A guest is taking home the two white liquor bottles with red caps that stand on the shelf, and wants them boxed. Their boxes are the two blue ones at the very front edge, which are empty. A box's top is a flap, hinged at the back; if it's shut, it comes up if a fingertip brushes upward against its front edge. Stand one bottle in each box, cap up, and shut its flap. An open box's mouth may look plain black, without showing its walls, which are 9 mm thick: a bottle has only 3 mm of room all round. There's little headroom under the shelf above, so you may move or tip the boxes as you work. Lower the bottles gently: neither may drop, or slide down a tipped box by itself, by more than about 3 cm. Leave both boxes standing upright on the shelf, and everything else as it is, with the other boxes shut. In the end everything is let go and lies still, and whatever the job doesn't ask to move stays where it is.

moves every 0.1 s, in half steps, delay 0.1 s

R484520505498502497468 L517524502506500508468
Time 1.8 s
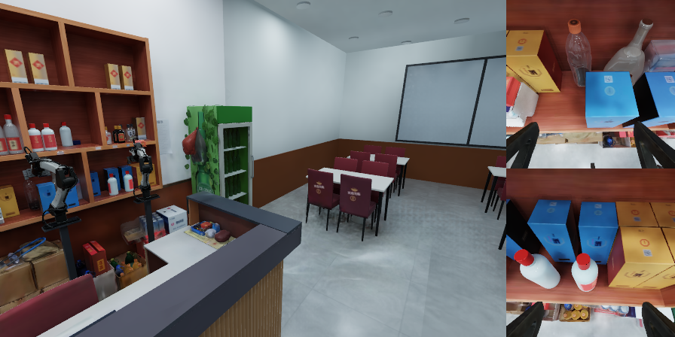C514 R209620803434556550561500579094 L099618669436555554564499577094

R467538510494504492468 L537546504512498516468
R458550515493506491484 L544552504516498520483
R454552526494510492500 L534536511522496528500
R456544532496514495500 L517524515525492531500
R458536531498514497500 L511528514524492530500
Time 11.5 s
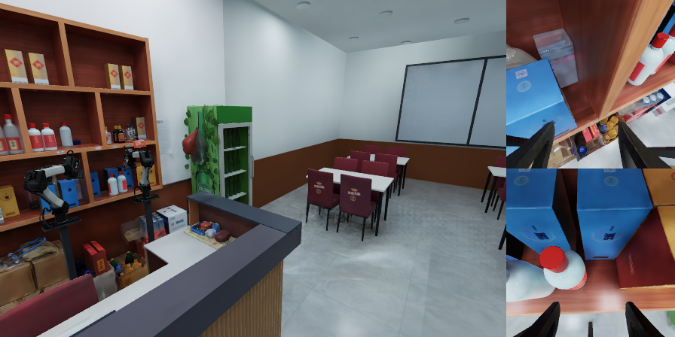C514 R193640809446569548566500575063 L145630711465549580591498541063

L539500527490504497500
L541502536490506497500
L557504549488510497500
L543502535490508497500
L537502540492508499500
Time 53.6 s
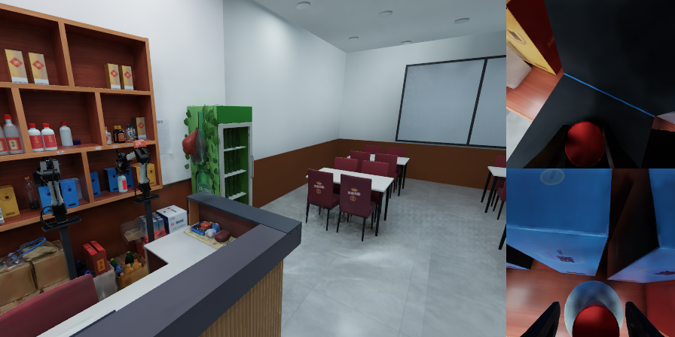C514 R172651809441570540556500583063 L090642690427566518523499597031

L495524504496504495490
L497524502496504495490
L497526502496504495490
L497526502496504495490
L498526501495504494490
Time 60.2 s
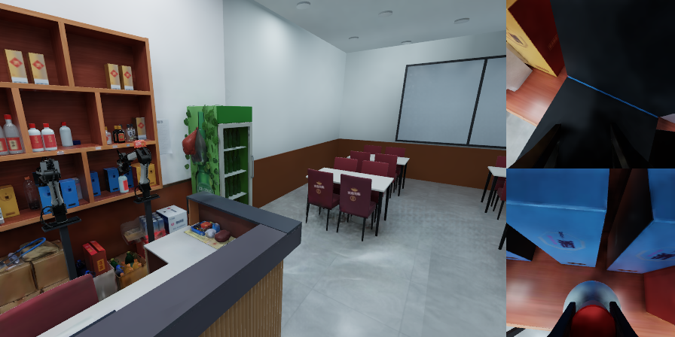C514 R176651806442572538556500583032 L091641688428566519526499597045

R454402455520482535490 L551458468498528504500
R454402455520482535490 L526460472505534509500
R454400455518482536490 L501464476510540513500
R454402455517482538490 L481470476512544516500
R453404456517482538490 L474462493519552521500
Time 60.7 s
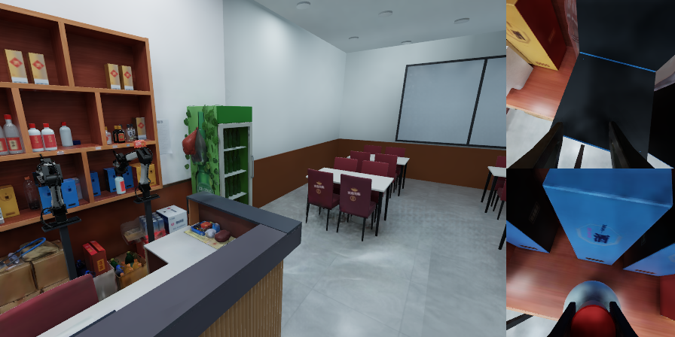C514 R172651796439573532547500589032 L097638679433568531541499591045

R451408454517482538490 L471458505521558524500
R448412454516482536490 L470450511524562527500
R448416454513482536490 L473446511525564531500
R448422457512482534490 L473442514526566533500
R447426458510482533490 L468446520526568533500
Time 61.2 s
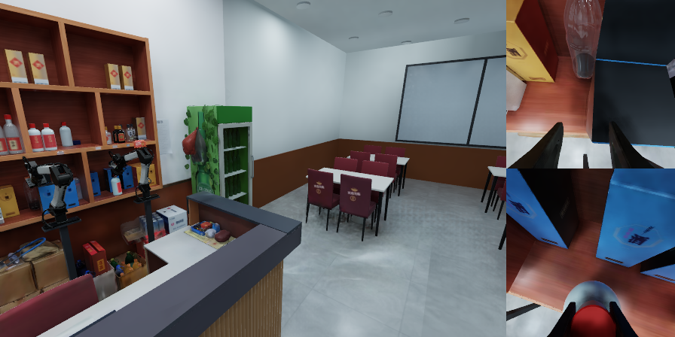C514 R168651786436573525537500593032 L090638672441562552561493579045

R445432456509482531490 L464446526526568536500
R445438462508484529490 L458438531528566539500
R446446466507486528490 L452432530528562542500
R450456478506490523490 L448428528528560542500
R455464485503492520490 L451424526529556543500
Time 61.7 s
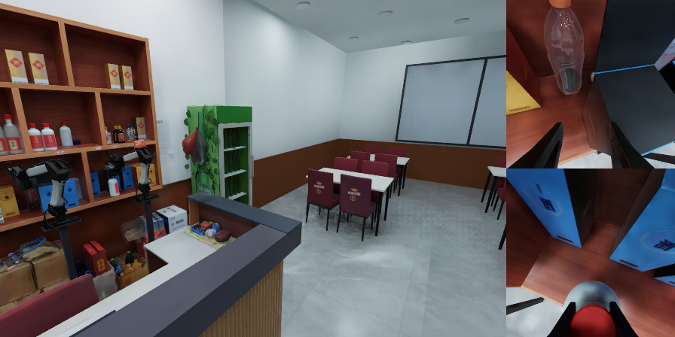C514 R166651780434573521530499595032 L082639673459551576583486554046

R459466489503494520490 L466424522525544541500
R463474491502494516490 L476426519524538537500
R464482490501494514490 L480426516523534535500
R464486490501494512490 L474430513522530531500
R469490489501494512490 L483438511520524525500
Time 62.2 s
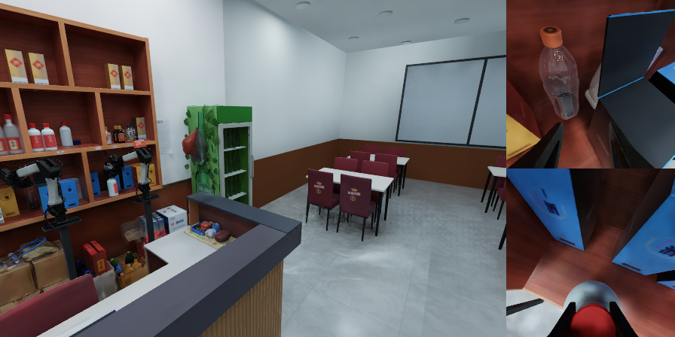C514 R164651779434572520529500596032 L075634675472536589594490533046

R471494489500494510490 L492442509519518521500
R476498489501494507490 L496442508518514519500
R476502489499494506490 L493440508518512519500
R477506487501494504490 L489440506518512519500
R480506488501494504490 L488446504516510518500
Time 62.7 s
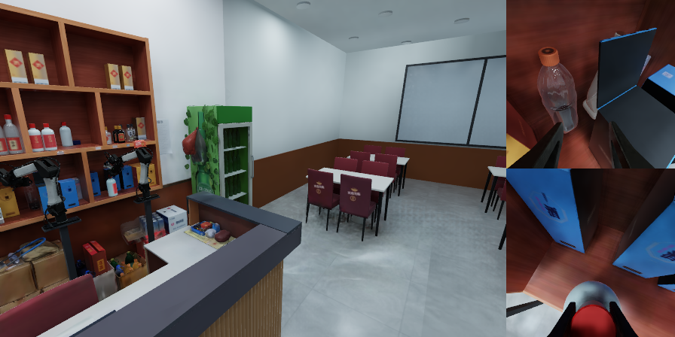C514 R162651779433572520529500596032 L074630677478528593597493525046

R482506486500494503490 L488450501512508516500
R484506487500494503490 L491454502511506514500
R484506487500494503490 L491458502508504514500
R484506487500494503490 L491460502507504512500
R484506487500496503490 L493462501506504511500
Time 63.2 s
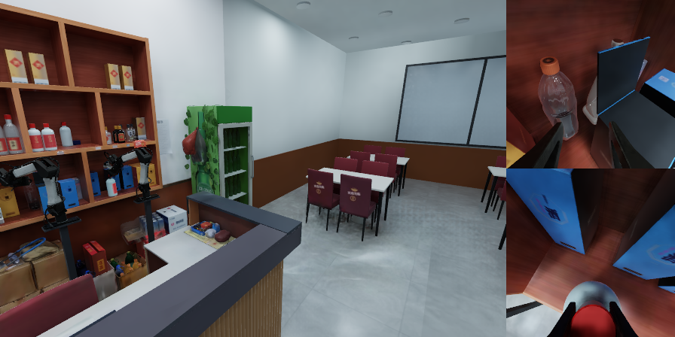C514 R162651779433571520528500596032 L073629677479524595597494523046

R484506487500494503490 L493464501506504511500
R484506487500494503490 L493464501506504511500
R484506487500494503490 L493466501506504511500
R484506487500496503490 L493466501506504511500
R484506487500494503490 L494466499506504511500
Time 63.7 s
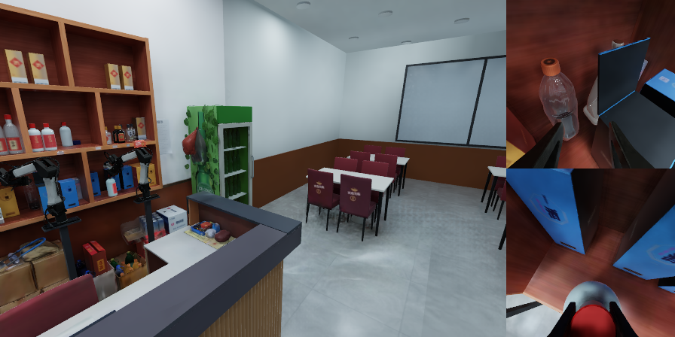C514 R161651779433571520528500596032 L073628677479524595597494523046

R489506489 L494464499506504511500
R491506489 L494464499506504511500
R491506489 L494464499506504511500
R491506489 L494466499506504511500
R491506489 L494466499506504511500
R491506489 L496472501505502509500
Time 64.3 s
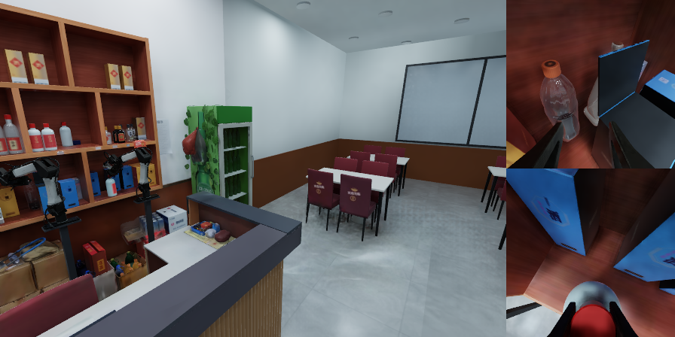C514 R161651779432571520528500596032 L073627677479523595597495522046

R491506489 L496478501503502508500
R494506489 L496478501503502508500
R498506491 L496478501503502508500
R499506493 L496478501503502508500
R502506493 L496478501503502508500
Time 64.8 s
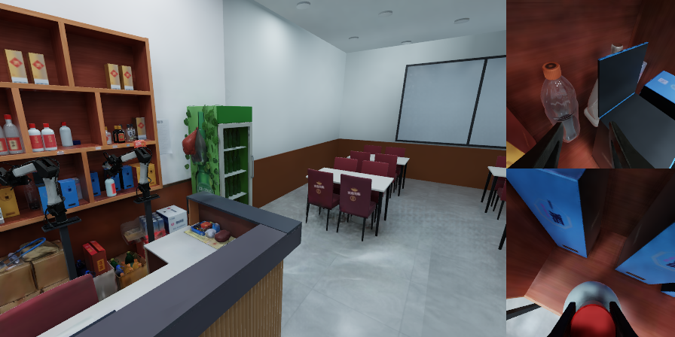C514 R160651779432570519527500596032 L073627677479523595597495522046

R502506493 L496480501503502508500
R502506493 L497486500
R502506493 L500492500
R502506493 L500496500
R502506493 L499496498
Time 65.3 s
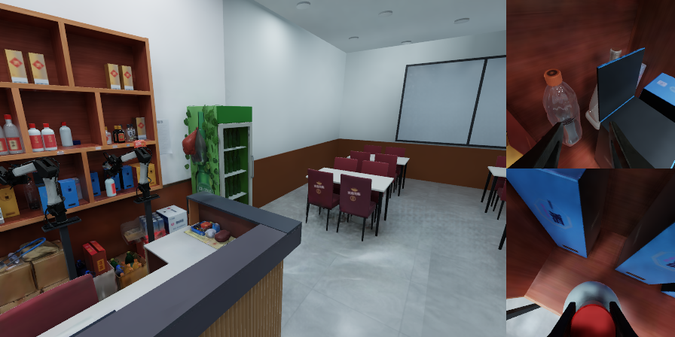C514 R159651779432570519527500596032 L072624677480521596598498521046

R502506493
R503506495
R502506496
R503506498
R505506496
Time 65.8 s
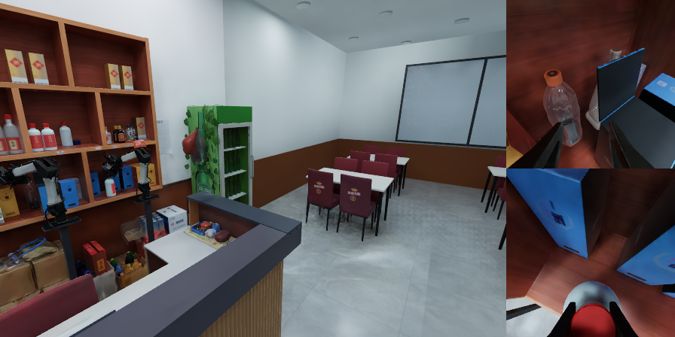C514 R159651778431570519527500596032 L072624677480521596598498521046

R503506498
R506508498 L487498523500504500460
R508512497499500496490 L473498544500510500460
R509514498 L463502563500514500476
R509516498498500494490 L465508576499516498500
R509516498498500494490 L479510577499514498500
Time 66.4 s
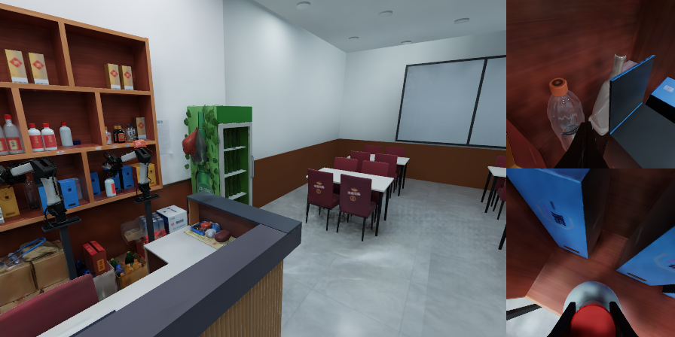C514 R159651778431570519527500596032 L067623682484520597599498517000

R509516498498500494490 L490506574497512500500
R509516498498500494490 L508504568496506501500
R509516498498500494490 L518504562496502501500
R509516498499500493490 L536506530493498501500
R509514498499500493490 L552508502492496499500
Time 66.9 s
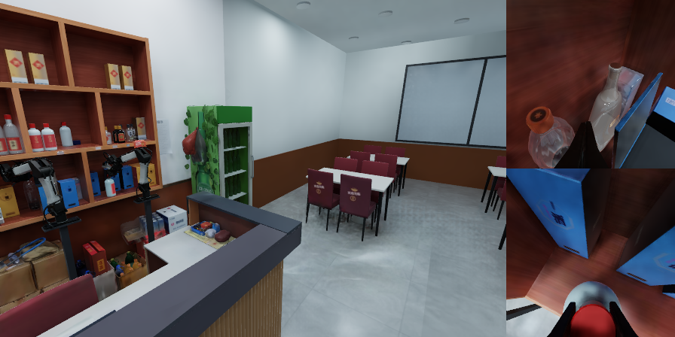C514 R159651778431570519527500596032 L068623696494519598600498507000

R509514498498500494490 L567506472487492500500
R509514498498500494490 L580502460486492501500
R509514498498500494490 L588518453478486497500
R509514498498500494490 L587538452469478494500
R509514498498500494490 L580560460464470487500
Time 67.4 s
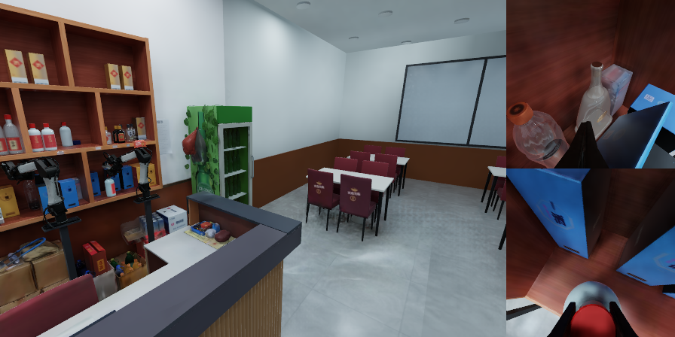C514 R159651778431570519527500596032 L079620690489523597599501511000

R509514498499500493490 L570574466462466487500
R509514498498500494490 L554584475462462484500
R509514498498500494490 L541590481464460483500
R509514498498500494490 L530588486468464482500
R509514498498500494490 L519584485470466485500
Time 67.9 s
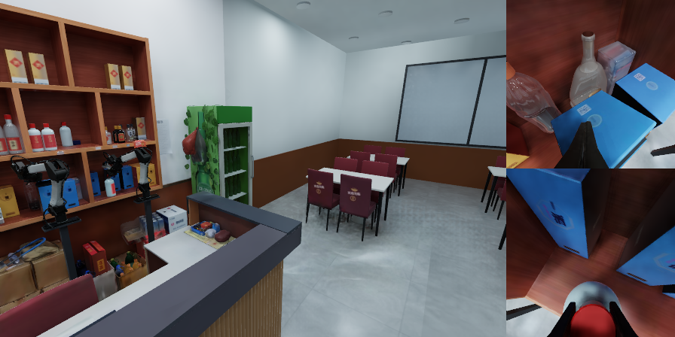C514 R159651778431570519527500596032 L091628686474539588596500528000

R509514498498500494490 L507576487476472489500
R509514498498500494490 L507572489479478493500
R509514498499500493490 L503558490485482497500
R509514498499500493490 L504548492487486500500
R509514498498500494490 L504542492487488500500
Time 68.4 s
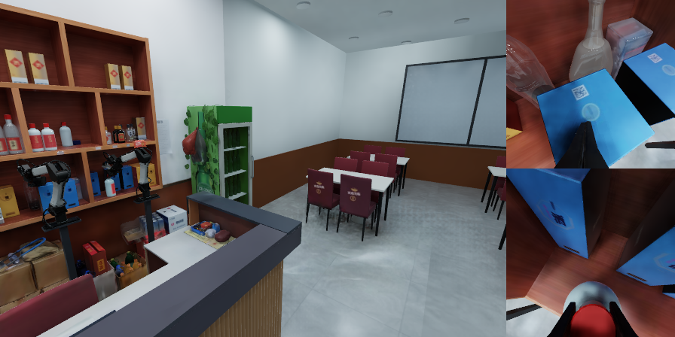C514 R159651778431570519527500596032 L093637685467549581592497539000

R509514498498500494490 L504542492488490497500
R509514498498500494490 L508538491489490496500
R509514498498500494490 L511534489489490496500
R509514498498500494490 L525512483493484498500
R509514498499500493490 L535488477496478498500
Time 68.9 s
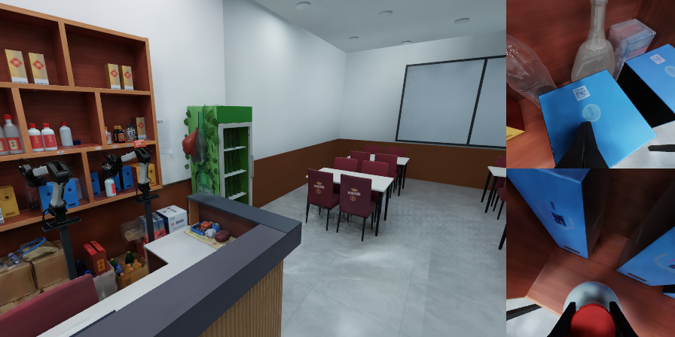C514 R159651778431570519527500596032 L093637685465548580591499541000

R509514498499500493490 L555476479500474500500
R509514498498500494490 L566472484506470501500
R509514498498500494490 L578502492506468498500
R509514498498500494490 L580526495505464496500
R509514498498500494490 L562538495503464495500
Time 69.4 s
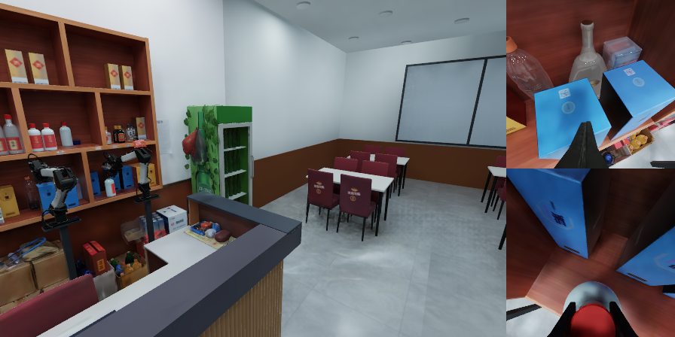C514 R159651778431570519527500596032 L107628685455541580587501549000

R509514498499500493490 L547540498504460499500
R509514498499500493490 L535542503505452503500
R509514498498500494490 L524540504505454506500
R509514498498500494490 L509534505509448511500
R509514498499500493490 L493524508514442514500
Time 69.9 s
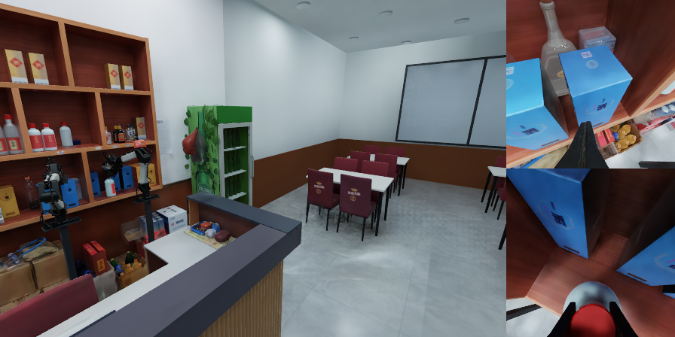C514 R159651778431570519527500596032 L126635691452540578585498553000

R509514498499500493490 L496524514515446516500
R509514498498500494490 L480514500513452513500
R509514498498500494490 L473506495516454513500
R509514498499500493490 L481500495516460513500
R509514498499500493490 L494506499514466512500
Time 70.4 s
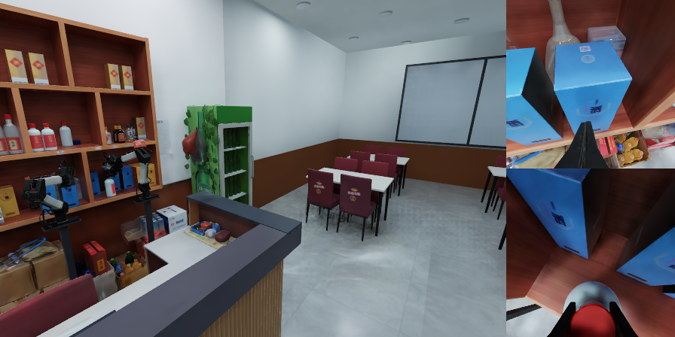C514 R159651778431570519527500596032 L130640697437535570574499567000

R509514498498500494490 L494510499511470511500
R509514498498500494490 L491510495510472510500
R509514498499500493490 L490506490510474510500
R509514498499500493490 L493506491507476509500
R509514498498500494490 L494506489507478509500
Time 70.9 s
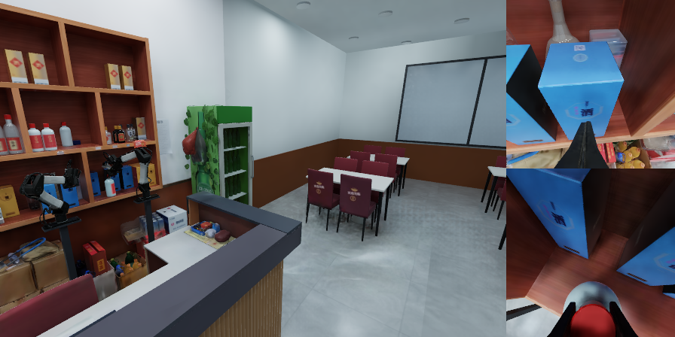C514 R159651778431570519527500596032 L132643701432532566569499572000

R509514498498500494490 L495510491507478509500
R509514498499500493490 L493506488507480509500
R509514498499500493490 L489506483505482509500
R509514498499500493490 L488504479503484508500
R509514498498500494490 L488504479502486509500
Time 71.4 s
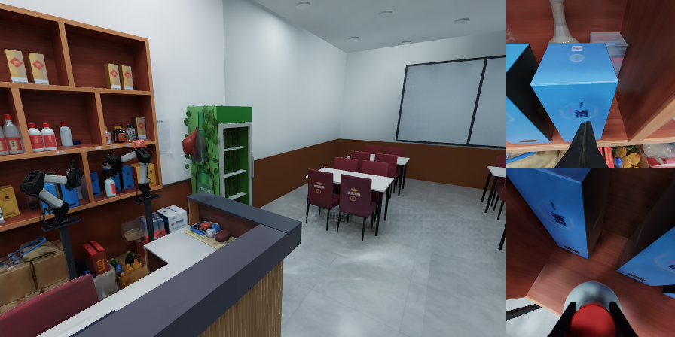C514 R159651778431570519527500596032 L133643702429530564567498574000

R509514498498500494490 L490506480501488507500
R509514498498500494490 L490506480501488507500
R509514498499500493490 L490508480501488507500
R509514498499500493490 L491508479501488507500
R509514498498500494490 L490508480501488507500
R509514498498500494490 L490508480499488508500
R509514498498500494490 L491508479499488508500
R509514498498500494490 L491508479499488508500
R509514498499500493490 L491508479499488508500
R509514498499500493490 L490508480499488508500
R504508499499500496531 L480512490499488508540
R503504500499500498531 L467514503501490507540
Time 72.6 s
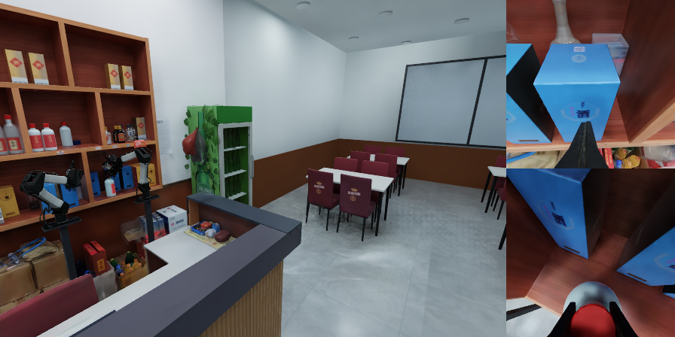C514 R159651778431570519526500596034 L133644702429529563566498575008

R501502502500500500526 L459512512501490507540
R496476511505504506500 L456512519499494506523
R494470512506504508500 L465502523499498506515
R496468511505504509500 L469496522501500504505
R510460510506504511500 L476482519502502506500
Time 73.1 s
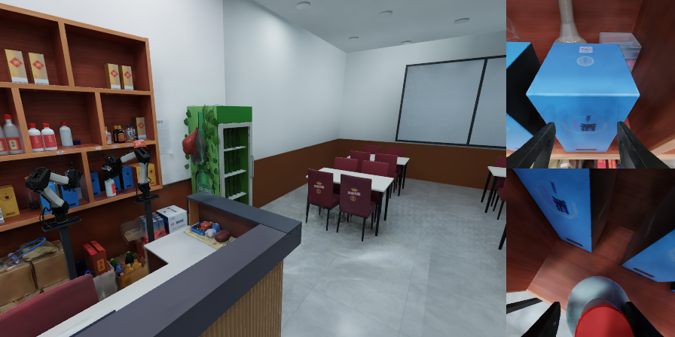C514 R160655777433573516525502597062 L126647705426530560562498578061

R524452504506504511500 L481470515502502506500
R544442501506504513500 L487456510503502508500
R557432498506504513500 L489446509505500506500
R565424502507506515500 L492438506505500506500
R566416509509510518500 L491436505502498506500
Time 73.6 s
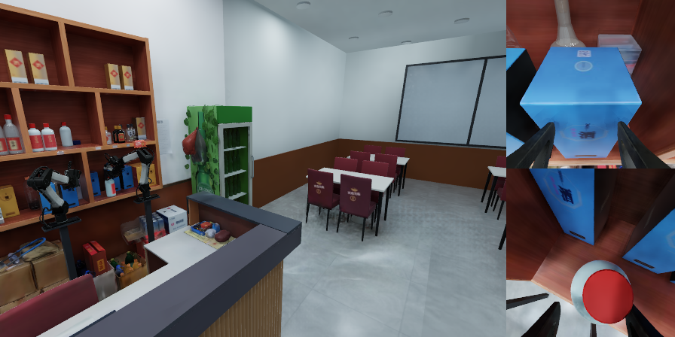C514 R166653774433573514523503597062 L124645707427530561564498577062

R571418528511518517500 L490436500502498506500
R577424543511524517500 L488438497502496506500
R564434549511526514500 L488448494499496506500
R568438554511530511500 L485448494499496506500
R572438555511532511500 L483446495499496506500
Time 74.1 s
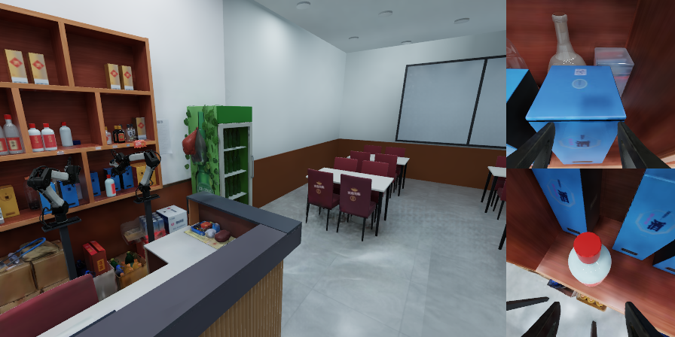C514 R179645775430569518528503596062 L124637709427529562564497577062

R570438557511532511500 L485454494499498506500
R577434559514534514500 L491462489497498505500
R580434559514536514500 L498472484495498507500
R575438556513534513500 L499474483495498507500
R579438555514534512500 L505484478497496505500
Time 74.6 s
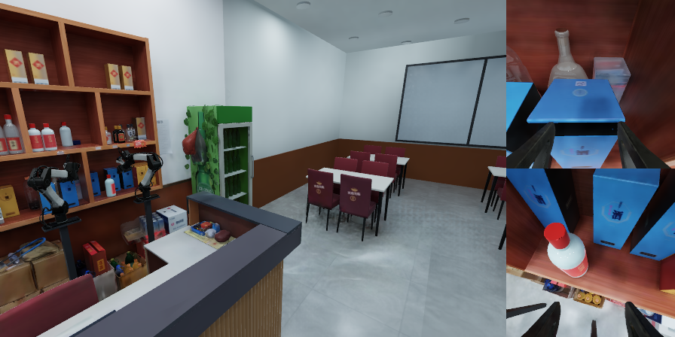C514 R191640782431567529541503591062 L123632710427528562564496577062

R581436554514534512500 L510496474497496505500
R574434549514530512500 L510502474495494507500
R564432539517524512500 L505520478494494505500
R553430532517518512500 L498542478492492503500
R538430526518514514500 L481542489494492505500
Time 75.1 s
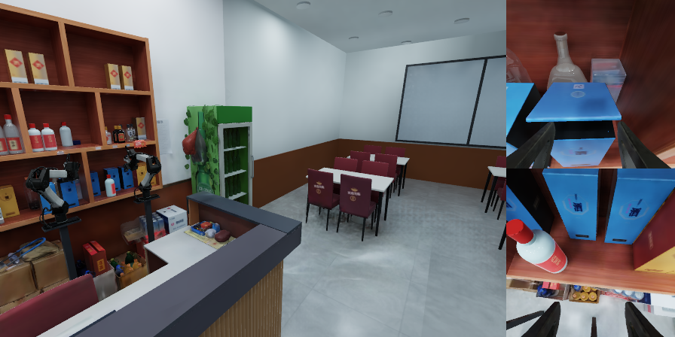C514 R204638790438568540557503582062 L125632708428529563565497576062

R526428520520510515500 L467526503498492504500
R514428514521506514500 L450488524502492506500
R511430514521506514500 L440468534502494506500
R512430516521508514500 L439442545505498506500
R511428517521508514500 L440424550508502507500
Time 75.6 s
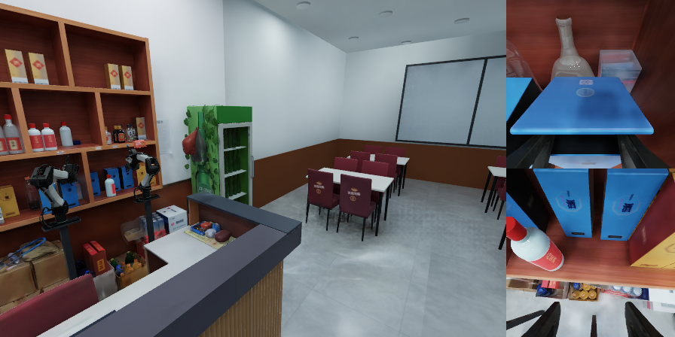C514 R206638791439568540557504582062 L118636711426531559562499578062

R511428517521508514500 L457434536506502508500
R511428517521508514500 L458444538503504508500
R511430517521508514500 L454454539502502506500
R511430517521508514500 L447458542502502506500
R511438517520508512500 L448464538501502507500
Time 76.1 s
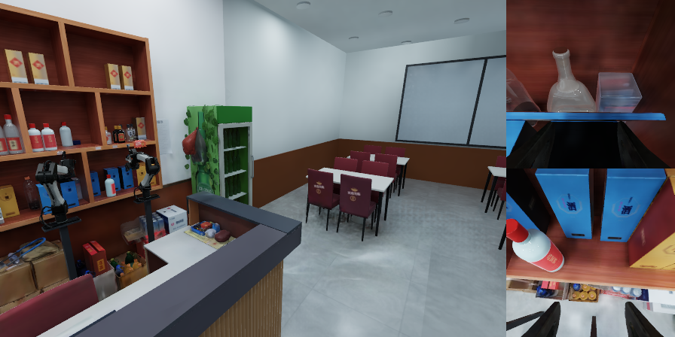C514 R206636791438567541557504582062 L108628720426530560562498578062

R510448515516508510500 L469468525501502507500
R510452515516508510500 L484468512503502508500
R510452515516508510500 L518468484501504504500
R510452515515508509500 L542470462500504503500
R510452515515508509500 L548470452497504502500
